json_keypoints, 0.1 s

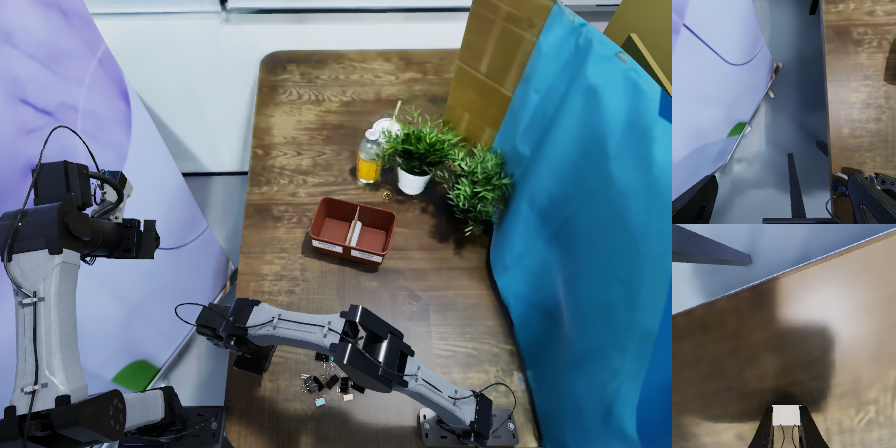R 140 136 13, 0 -2 -100, 96 -29 0, 18. L 274 352 312, 46 0 -89, 0 -100 0, 92. Camera -111 -20 965, 55 -1 -84, 0 -100 1
{"right": {"points": [140.4, 137.9, 133.1, 121.5, 141.4, 13.1, 158.3, 130.3, 13.1]}, "left": {"points": [219.3, 351.9, 418.8, 274.1, 295.9, 312.0, 274.5, 408.1, 312.3]}}

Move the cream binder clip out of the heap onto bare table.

{"right": {"points": [136.4, 135.8, 134.0, 110.3, 140.8, 14.3, 159.2, 126.8, 13.9]}, "left": {"points": [219.3, 351.9, 418.9, 274.2, 295.9, 312.2, 274.6, 408.1, 312.5]}}
